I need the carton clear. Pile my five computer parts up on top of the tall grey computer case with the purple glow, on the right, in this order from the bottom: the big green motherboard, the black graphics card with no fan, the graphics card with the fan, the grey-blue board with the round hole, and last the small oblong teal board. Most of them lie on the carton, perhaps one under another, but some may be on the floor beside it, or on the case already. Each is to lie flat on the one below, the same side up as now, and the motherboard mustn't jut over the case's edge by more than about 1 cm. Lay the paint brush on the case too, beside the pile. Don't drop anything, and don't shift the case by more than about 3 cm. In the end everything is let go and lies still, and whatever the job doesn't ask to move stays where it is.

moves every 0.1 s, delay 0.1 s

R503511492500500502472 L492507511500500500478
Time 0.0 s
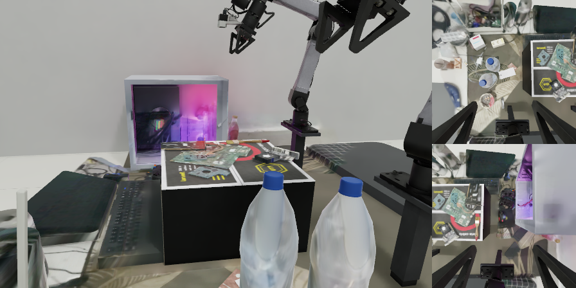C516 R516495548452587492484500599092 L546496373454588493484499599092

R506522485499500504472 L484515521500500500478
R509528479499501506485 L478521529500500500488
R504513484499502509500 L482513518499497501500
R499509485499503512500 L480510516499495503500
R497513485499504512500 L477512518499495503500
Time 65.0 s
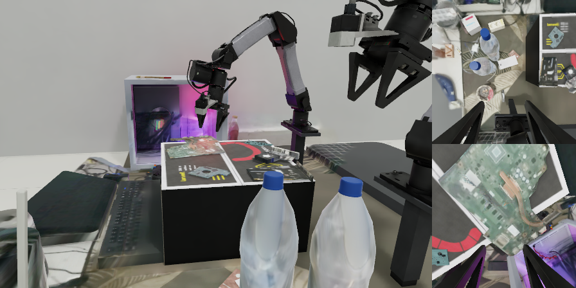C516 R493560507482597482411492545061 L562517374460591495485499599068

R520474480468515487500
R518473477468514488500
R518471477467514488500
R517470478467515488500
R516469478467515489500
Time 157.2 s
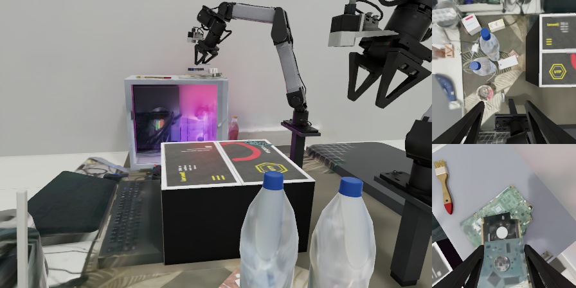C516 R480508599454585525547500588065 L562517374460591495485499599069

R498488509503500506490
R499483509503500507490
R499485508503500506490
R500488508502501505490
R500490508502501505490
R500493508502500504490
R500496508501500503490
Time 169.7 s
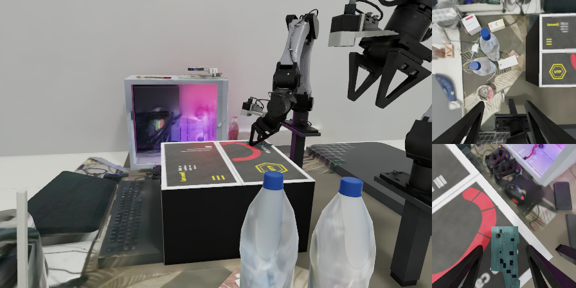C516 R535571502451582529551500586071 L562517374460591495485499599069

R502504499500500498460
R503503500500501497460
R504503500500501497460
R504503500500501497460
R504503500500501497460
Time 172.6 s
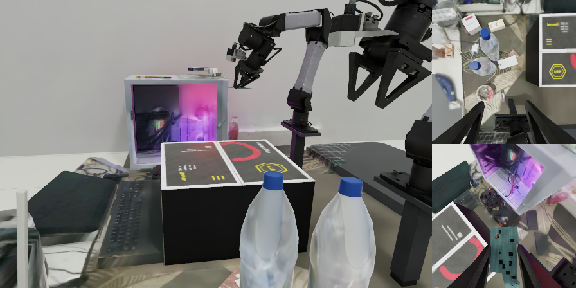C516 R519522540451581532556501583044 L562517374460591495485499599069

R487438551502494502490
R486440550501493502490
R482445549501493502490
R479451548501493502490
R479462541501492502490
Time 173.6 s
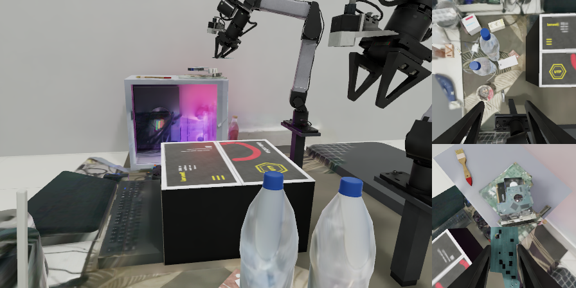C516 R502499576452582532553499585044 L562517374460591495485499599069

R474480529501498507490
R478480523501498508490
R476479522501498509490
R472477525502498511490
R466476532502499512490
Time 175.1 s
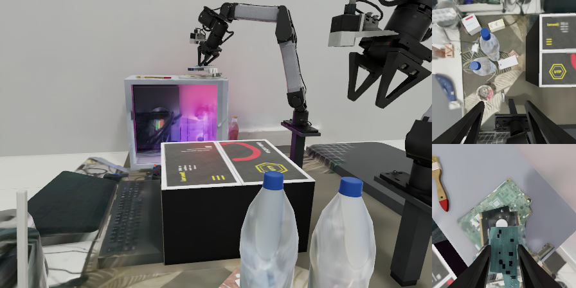C516 R484508596455585529552498586044 L562517374460591495485499599069

R496494503499500504490
R496495504499500504490
R497498503499500503490
R497501503499500502490
R498501503
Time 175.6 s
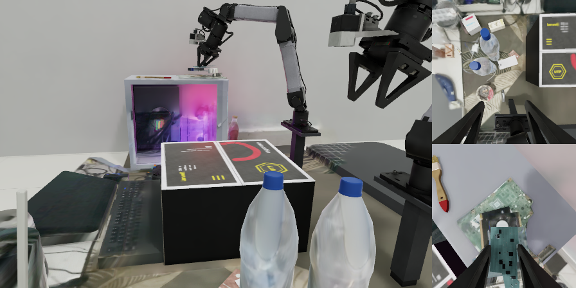C516 R483509596455584529551498586044 L562517374460591495485499599069

R499500503
R500500503
R500500503
R500500502
R500500502
R500500502
R500500502
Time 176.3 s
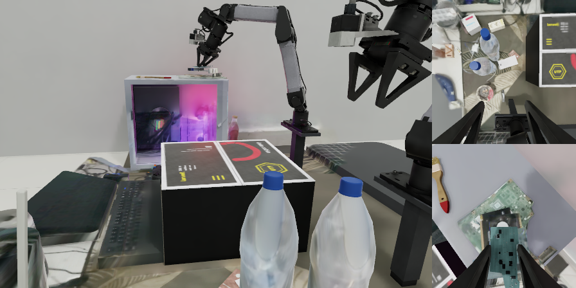C516 R482509596454584528551499586044 L562517374460591495485499599069

hold
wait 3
R501498501
R500496501
R500496501500501500514
R500496501500501500507
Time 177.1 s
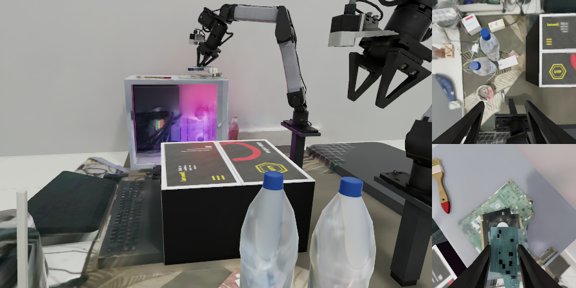C516 R482509597454584527551500586044 L562517374460591495485499599069

R500496501500501500506
R501496500
R501497499
R501497499
R501497499
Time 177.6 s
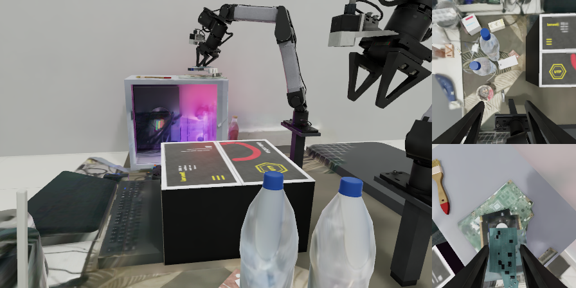C516 R482509597454584528551500586051 L562517374460591495485499599069

R501495499500500500518
R501494499500500500518
R501482499500500500510
R502471499
R502460499
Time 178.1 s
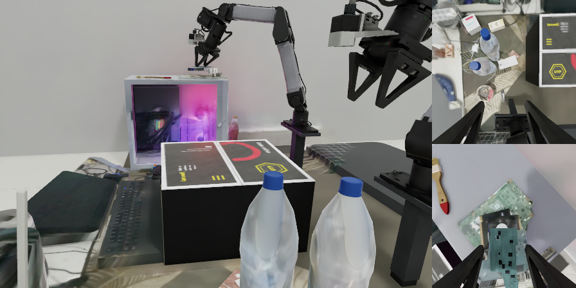C516 R481506598455585527551500586068 L562517374460591495485499599069

R505457497
R512468482500496500500
R519481467499491499500
R523489459499488498500
R523482451500484502500
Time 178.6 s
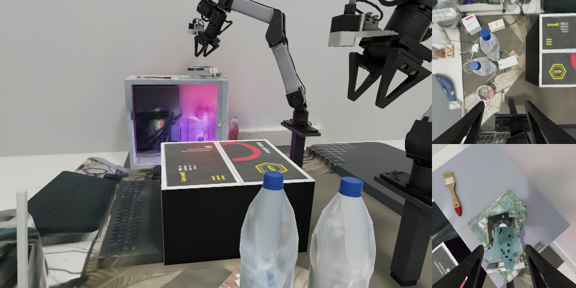C516 R483500595457587525549499587068 L562517374460591495485499599069

R521472447502482506500
R520472449502483508500
R517477450501483508500
R515485451501482508500
R512487454501483509500
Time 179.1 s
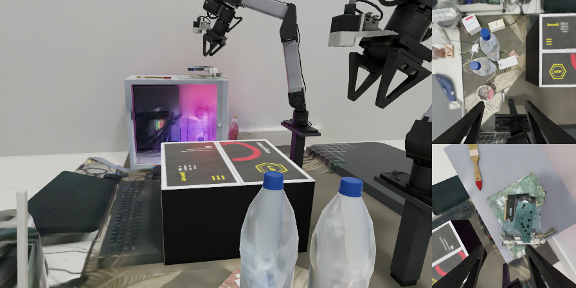C516 R492498577455588516532499595068 L562517374460591495485499599069

R511488453501483510500
R510486453500482511500
R509486455500483512500
R510488455500483512500
R510491454500483511500
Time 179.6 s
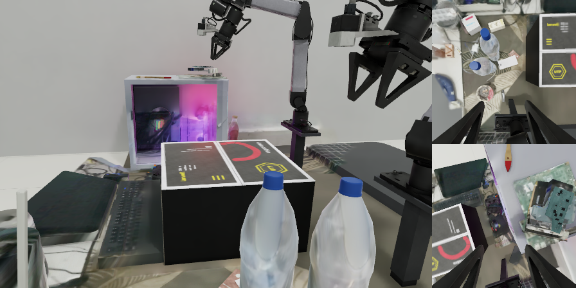C516 R498501561453588507514499599068 L562517374460591495485499599069

R509491455499483511500
R509492455499483511500
R510493456499484511500
R510492458498485511500
R506488469498488512500
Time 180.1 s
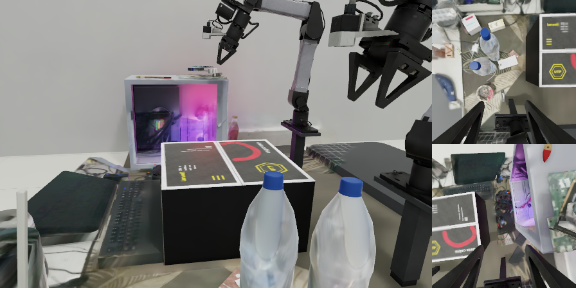C516 R503506545453588498494499600068 L562517374460591495485499599069

R504487474498490511500
R503488476498491511500
R504488475498491510500
R504488478498492510500
R503486481497493510500
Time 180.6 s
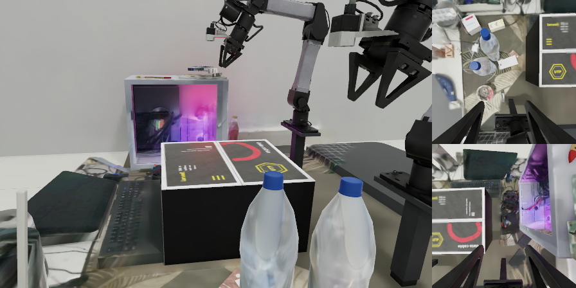C516 R505508537452587493484499599068 L562517374460591495485499599069

R503487484497494510500
R503487485497494510500
R503487484497494509500
R503486483497494509500
R502486484497494509500
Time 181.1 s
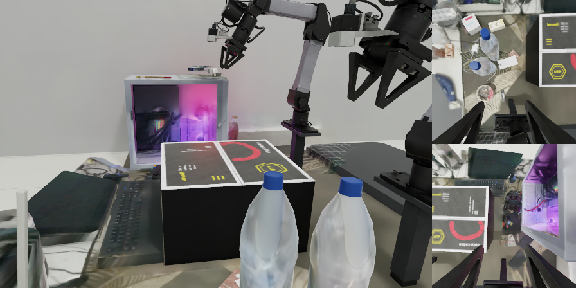C516 R506508534451587491481499598068 L562517374460591495485499599069

R501486488497496509500
R501485491497497509500
R500484492497497509500
R501484492497497509500
R501484493497497509500
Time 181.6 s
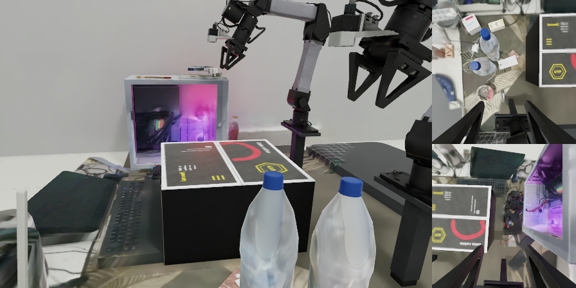C516 R507508532451586490479499598068 L562517374460591495485499599069

R501486494497498508500
R499491495498498505500
R498497496
R498501498
R499502499
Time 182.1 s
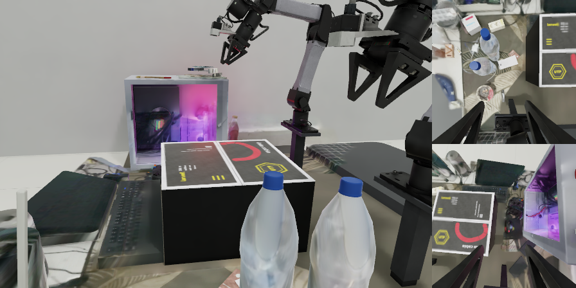C516 R507504531444582487477500597068 L562517374460591495485499599069

R499503500
R499503500
R499503501
R500503501
R500502501
R499502501
R500502501
hold
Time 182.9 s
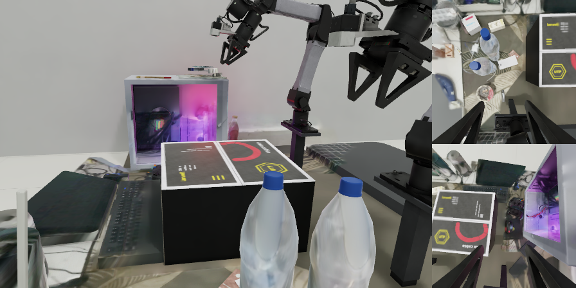C516 R507505531445582487476500597068 L562517374460591495485499599069

hold
hold
hold
hold
hold
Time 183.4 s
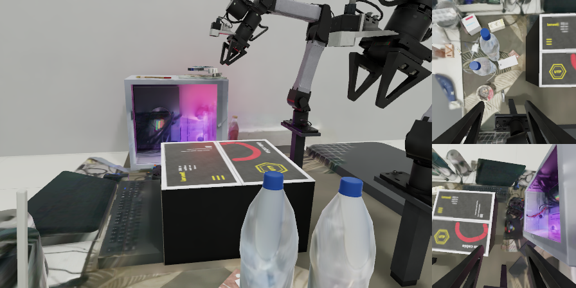C516 R507505531445582487476500597068 L562517374460591495485499599069

hold
hold
hold
hold
hold
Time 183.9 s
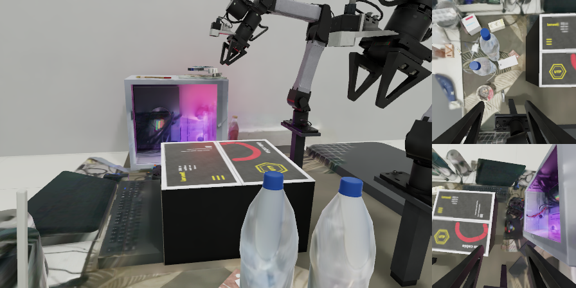C516 R507505531445582487476500597068 L562517374460591495485499599069

hold
hold
hold
hold
hold
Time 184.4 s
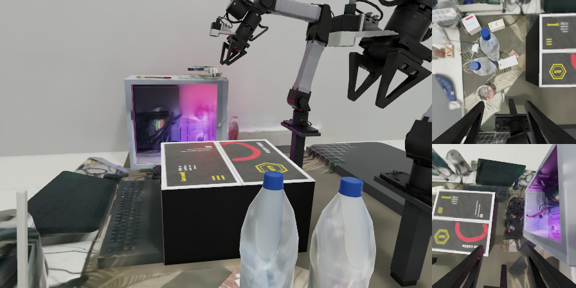C516 R507505531445582487476500597068 L562517374460591495485499599069

done
